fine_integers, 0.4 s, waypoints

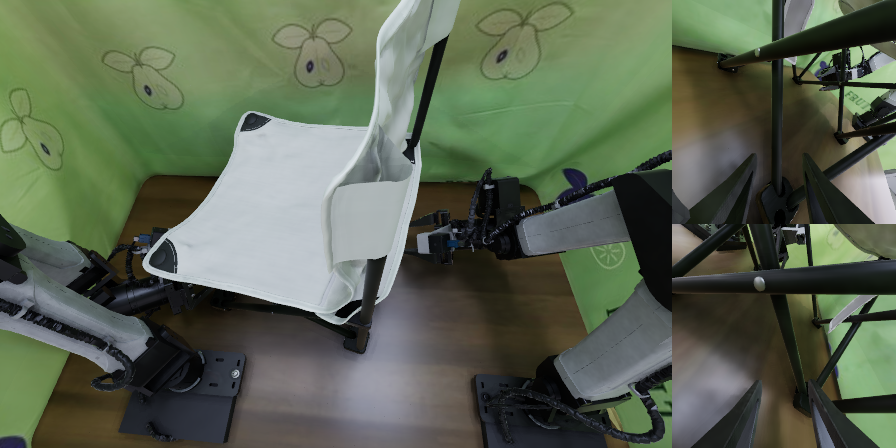R 270 -83 63, 5 94 -33, 82 15 55, 47. L 173 283 64, 52 -80 -30, -61 -60 52, 47. Camera -27 8 620, 50 8 -86, 8 -100 -4
27004,-8334,6266,-10594,-19557,-14198,4733,17264,28311,6409,19783,-4177,10519,4721

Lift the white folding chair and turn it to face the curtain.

27377,-7367,7134,-7055,-20329,-15244,4824,16801,28381,5884,20303,-3946,11813,4812
